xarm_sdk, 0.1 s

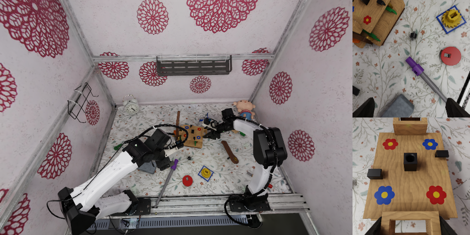R 390 -127 102, 16 74 -65, 98 -21 0, 54. L 186 102 218, 31 -37 -87, -92 -35 -18, 79. Camera -133 65 891, 64 -1 -77, -3 -100 -1
right.set_servo_cartesian([390.2, -127.4, 101.9, -179.8, -49.4, 77.9])
right.set_gripper_position(469)
left.set_servo_cartesian([185.6, 101.8, 217.9, -168.4, -26.9, -74.5])
left.set_gripper_position(685)

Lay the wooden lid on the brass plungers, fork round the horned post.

right.set_servo_cartesian([390.3, -124.4, 102.6, -179.7, -49.4, 77.8])
right.set_gripper_position(111)
left.set_gripper_position(684)
